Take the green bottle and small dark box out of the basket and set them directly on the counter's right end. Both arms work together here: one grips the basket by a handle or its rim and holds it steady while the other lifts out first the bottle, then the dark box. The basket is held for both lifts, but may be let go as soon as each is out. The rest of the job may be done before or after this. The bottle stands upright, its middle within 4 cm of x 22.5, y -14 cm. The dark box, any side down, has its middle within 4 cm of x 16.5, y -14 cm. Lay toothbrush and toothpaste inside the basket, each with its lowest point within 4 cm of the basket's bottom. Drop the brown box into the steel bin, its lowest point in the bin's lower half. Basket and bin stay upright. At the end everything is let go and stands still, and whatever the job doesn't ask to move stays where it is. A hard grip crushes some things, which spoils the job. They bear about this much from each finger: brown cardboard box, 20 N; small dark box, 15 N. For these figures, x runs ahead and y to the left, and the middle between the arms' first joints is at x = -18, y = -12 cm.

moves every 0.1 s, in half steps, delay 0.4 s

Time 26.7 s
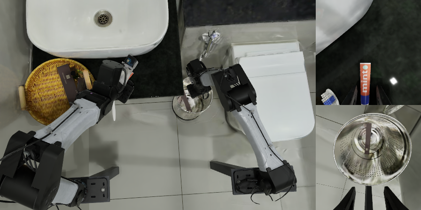C579 R547795321501600499592499538045 L472708312524584549584508446030

L487510492497498506494
L487510494497498506494
L487510494497498506494
L487510494497498506494
L487510496497498506495
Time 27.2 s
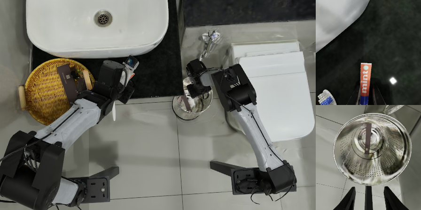C579 R547795321501600499592499538045 L473708311524584548583508445019

L485510493497498506495
L485510495497498506495
L487510496497496506507
L485510495497496506500
L485510495497496506500
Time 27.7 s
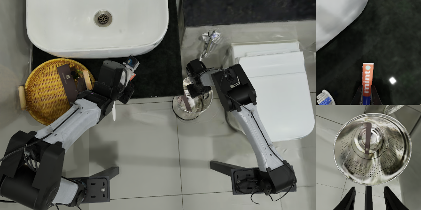C579 R547795321501600499592499538045 L473708311525584548583507445013

L485510495497498506500
L487510494497498506500
L487510496497498506500
L485510495497496506500
L485510495497496506500
R501474494503500505500 L489490496503496505500
R500446488507500509500 L492468497510498502500
R499400482511502516500 L493430493512492500500
R485358506524504524500 L495392495516488499500
R475334530533506530500 L498350500515478496500
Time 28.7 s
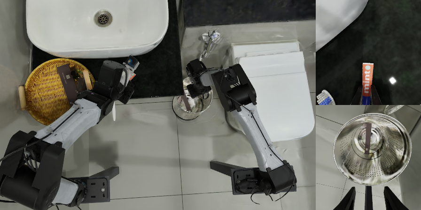C579 R548796321501600499592499538045 L473708311525584548583507445013

R471334538537506533500 L499326504511470496500
R475342526535508532500 L471336503505458495500
R483350507531508532500 L437364489498450498500
R486368502526508529500 L409418476492452501500
R485382506524506526500 L397450474492456501500
